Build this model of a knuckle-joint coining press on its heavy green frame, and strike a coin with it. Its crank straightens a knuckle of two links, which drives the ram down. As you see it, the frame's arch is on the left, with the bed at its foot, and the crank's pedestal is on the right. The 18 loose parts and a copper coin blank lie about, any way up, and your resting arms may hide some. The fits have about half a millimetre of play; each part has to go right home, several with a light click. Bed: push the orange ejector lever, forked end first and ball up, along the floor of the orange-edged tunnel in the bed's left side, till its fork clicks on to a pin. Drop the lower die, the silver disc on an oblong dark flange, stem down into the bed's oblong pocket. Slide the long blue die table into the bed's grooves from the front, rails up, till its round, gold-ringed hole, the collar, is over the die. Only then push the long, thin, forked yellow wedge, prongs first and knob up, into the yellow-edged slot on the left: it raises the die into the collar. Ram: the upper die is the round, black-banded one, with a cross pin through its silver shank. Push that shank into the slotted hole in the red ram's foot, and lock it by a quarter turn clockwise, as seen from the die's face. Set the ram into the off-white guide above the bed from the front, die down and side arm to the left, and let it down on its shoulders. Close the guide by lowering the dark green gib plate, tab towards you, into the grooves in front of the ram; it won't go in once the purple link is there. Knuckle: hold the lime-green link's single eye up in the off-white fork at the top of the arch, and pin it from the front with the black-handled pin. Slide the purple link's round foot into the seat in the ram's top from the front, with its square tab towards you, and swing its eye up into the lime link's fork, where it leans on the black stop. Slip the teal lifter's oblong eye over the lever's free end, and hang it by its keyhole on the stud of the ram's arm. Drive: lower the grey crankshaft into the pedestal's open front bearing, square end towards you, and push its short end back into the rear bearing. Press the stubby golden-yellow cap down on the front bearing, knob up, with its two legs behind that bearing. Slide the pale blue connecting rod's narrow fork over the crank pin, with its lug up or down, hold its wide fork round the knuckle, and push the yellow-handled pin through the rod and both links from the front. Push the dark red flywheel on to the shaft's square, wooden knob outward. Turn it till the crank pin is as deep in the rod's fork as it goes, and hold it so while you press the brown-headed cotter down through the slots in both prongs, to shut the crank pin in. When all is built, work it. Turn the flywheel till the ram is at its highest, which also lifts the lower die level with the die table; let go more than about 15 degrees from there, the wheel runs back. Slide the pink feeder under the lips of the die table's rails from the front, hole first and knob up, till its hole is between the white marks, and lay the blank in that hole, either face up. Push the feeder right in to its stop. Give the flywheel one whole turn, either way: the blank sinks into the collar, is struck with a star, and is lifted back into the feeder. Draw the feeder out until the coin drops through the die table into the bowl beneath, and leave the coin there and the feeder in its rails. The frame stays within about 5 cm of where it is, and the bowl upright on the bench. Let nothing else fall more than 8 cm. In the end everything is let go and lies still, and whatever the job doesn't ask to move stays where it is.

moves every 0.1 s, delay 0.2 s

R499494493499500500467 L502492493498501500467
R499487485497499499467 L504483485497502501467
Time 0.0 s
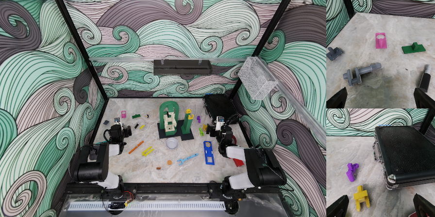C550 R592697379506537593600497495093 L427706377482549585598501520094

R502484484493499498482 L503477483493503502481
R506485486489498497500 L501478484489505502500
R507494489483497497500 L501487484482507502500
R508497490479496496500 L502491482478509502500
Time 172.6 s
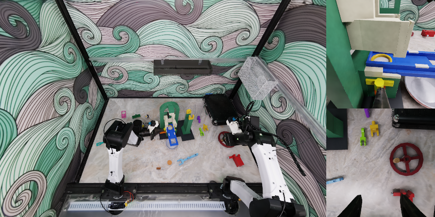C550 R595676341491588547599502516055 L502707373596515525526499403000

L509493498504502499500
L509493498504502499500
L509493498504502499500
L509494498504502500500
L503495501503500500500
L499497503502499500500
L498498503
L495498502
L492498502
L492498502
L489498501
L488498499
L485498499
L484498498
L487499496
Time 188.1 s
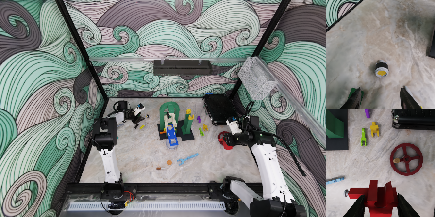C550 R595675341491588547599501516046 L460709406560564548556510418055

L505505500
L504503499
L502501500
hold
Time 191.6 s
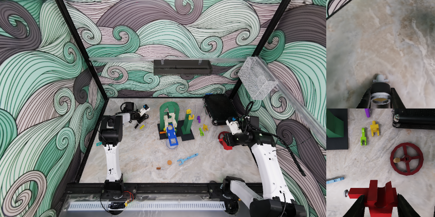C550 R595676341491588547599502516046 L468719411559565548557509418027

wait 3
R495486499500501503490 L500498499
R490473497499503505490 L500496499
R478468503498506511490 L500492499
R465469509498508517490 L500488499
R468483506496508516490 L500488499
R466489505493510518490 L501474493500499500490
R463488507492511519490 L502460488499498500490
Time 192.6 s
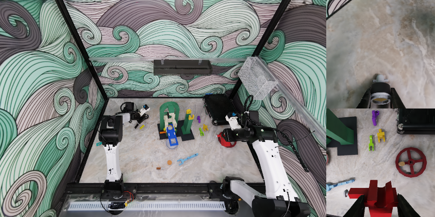C550 R588668344484587546599511513046 L468719411559565548557509418027

R467486507494510517490 L502457487
R467486506495510516490 L505455479500496500490
R468487504494510516490 L506462469499494500490
R464486505493510516490 L506469460496492501490
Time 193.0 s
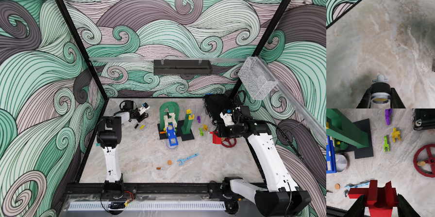C550 R579667346475588541597525505046 L469709409558564550559510420027

R473488505495508513490 L504475471497493501490
R472488503494509513490 L504476472499492500490
R470487502493509513490 L503479468499490500490
R463486503492509514490 L505481459498489499490
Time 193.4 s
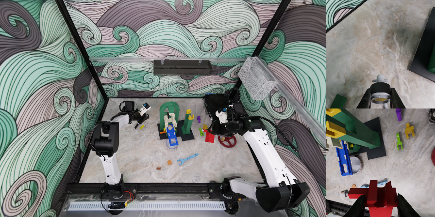C550 R570666347468587537593536496046 L471702399555566551563508423027

R471488502494507512490 L505478473501491499490
R471489500493508512490 L506476476503490498490
R469487500492508512490 L506479474502489498490
R461486500491508513490 L508482464501488497490
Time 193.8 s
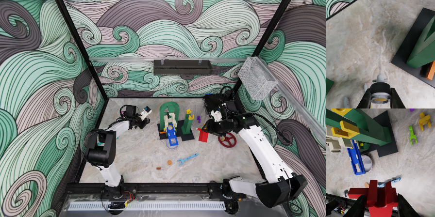C550 R561665347462587532589544488046 L474699387551568553569504428027

R470487501493507511490 L507482475502490497490
R471488498492508510490 L508479478503489496490
R469487497491508510490 L511479478503487495490
R462486496490507511490 L515478469503486493490
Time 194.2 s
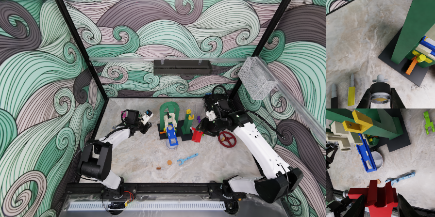C550 R552663346456586527585549480046 L478696376548568556575502434027

R471489496491506510490 L511480478503489494490
R475490496491507509490 L510477482504487492490
R475489495492507508490 L512477482504486490490
R470487494491506508490 L516476475503486489490
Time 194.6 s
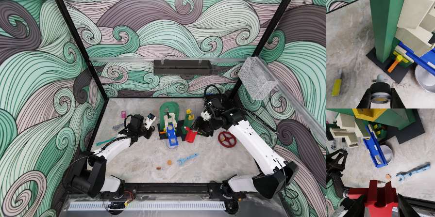C550 R544663345452585521580553471046 L484691367547565560580498440027

R476488495493505507490 L513477482504489490490
R480488496494505506490 L510475485504488488490
R482489495494505506490 L510477481503487487490
R479489494493504506490 L514475475503487485490
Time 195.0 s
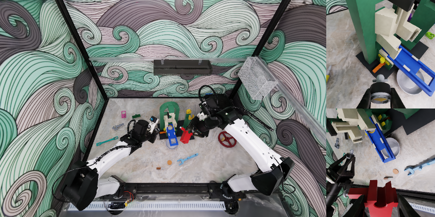C550 R537662343449584517576553464046 L491686358548560564583491446027

R483490495495503505490 L510477483503490487490
R489491498496503504490 L505477484503489485490
R494492499498502503490 L504479480502488483490
R495492500499501503490 L506479476503489483490
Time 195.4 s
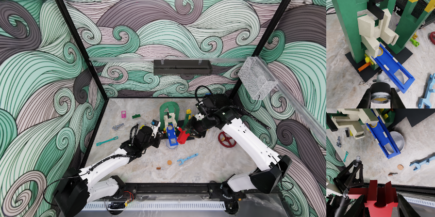C550 R533661342447584514574554459046 L497682350551554567585481451027

R495492499 L509476472502490479490
R495492500 L505476473502489476490
R496493499 L501481481501490480490
R497497499 L501480481500490478490
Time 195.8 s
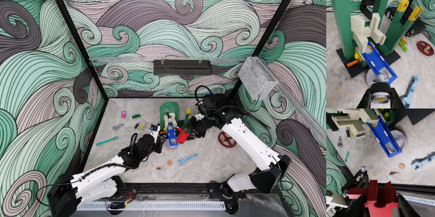C550 R533660342446583515573555458046 L502678338556546569583467454027

R499500498 L502478481499490475490
L505477475498491472490
L507475474496491470490
L509470480494490470490
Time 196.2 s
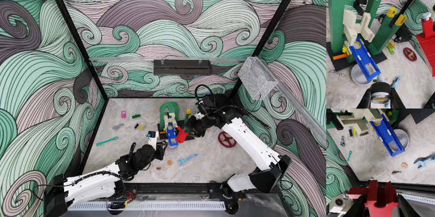C550 R532659342445582514572555458046 L505675328563536569575450458027

L510470484493489471490
L505474493495490477490
L505475498495490480490
L506475500496491483490
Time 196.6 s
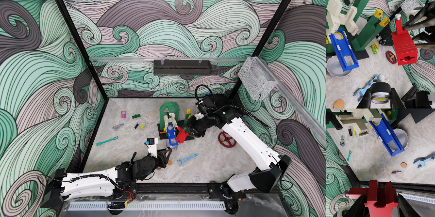C550 R532659342445582514572555458046 L511670319568526569562430464027

L508474500497493484490
L507473499498495485490
L505474505499495487490
L505476507500495489490
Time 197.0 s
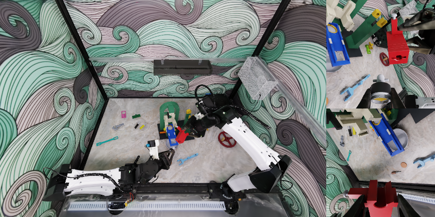C550 R532659342445582514572555458046 L514668318568522570556423471027

L506478509500496491490
L505479509500496491490
L505479509500497491490
L505479510500497491490
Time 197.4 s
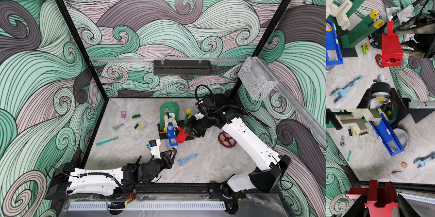C550 R532659342445582514572555458046 L516666318568520571553419473028

L503481508501497493490
L502482505501498494490
L500482504502498494490
L500483504502498495490
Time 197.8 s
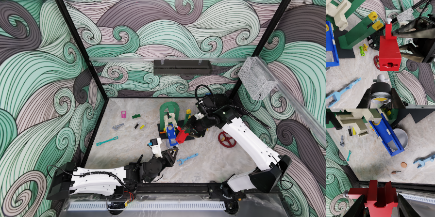C550 R532659342445582514572555458046 L518666320567519572551418474028

L499484504502498495490
L499485504501498496490
L499486504501498496490
L498490503501498497490
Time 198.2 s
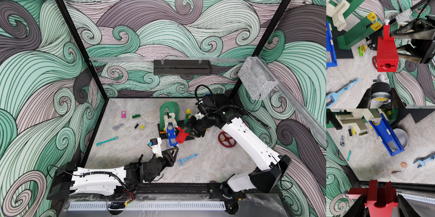C550 R532659342445582514572555458046 L518664320567518572549417474028

L497495502
L497498502
L498499501
hold
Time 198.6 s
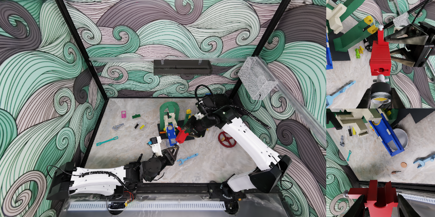C550 R532659342445582514572555458046 L518661320567515573547416474028

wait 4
L502502500502500503490
L504503500503500505490
L505503501505500508490
L507503502506499509490
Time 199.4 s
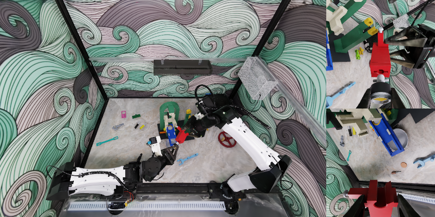C550 R532659342445582514572555458046 L518661321566515573548416474028

L506501501505500507490
L504501501503500505490
L502500500502500503490
L502500499
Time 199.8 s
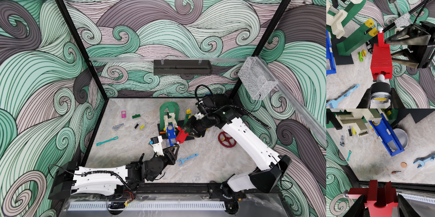C550 R532659342445582514572555458046 L519662322564516575553420472028

L502500499
L502501499
L502501499
L502502499
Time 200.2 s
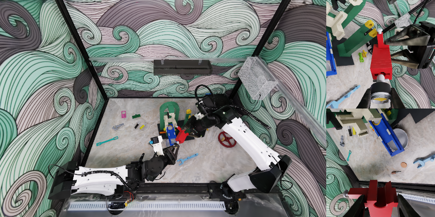C550 R532659342445582514572555458046 L519661322564516575554421471028

L502501499
L501501498
hold
hold
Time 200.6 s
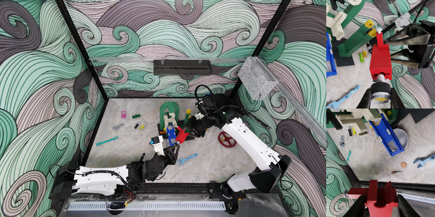C550 R532659342445582514572555458046 L519662322564516575555422471028

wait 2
L500502500500501501490
L501503500500502502490
L500502501500501501490
L500501501
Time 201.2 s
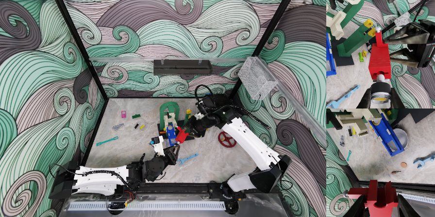C550 R532659342445582514572555458046 L519662322564516575555422470028

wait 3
L501500500
L501500501
hold
L501499502
